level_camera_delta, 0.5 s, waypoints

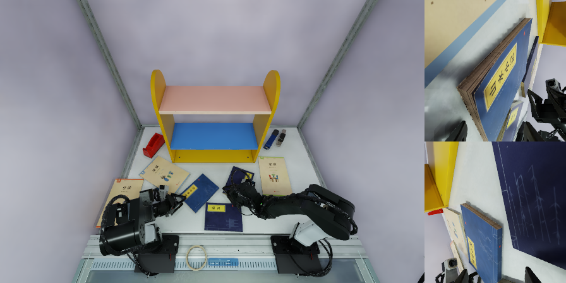R 82 839 356, -59 60 54, 45 80 -41, 50. L -146 863 318, 75 46 47, 39 -89 24, 50. Camera 894, 1 77 64, 100 -1 0

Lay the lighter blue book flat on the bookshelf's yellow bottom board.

R496497502501500501499 L513500549499492501501
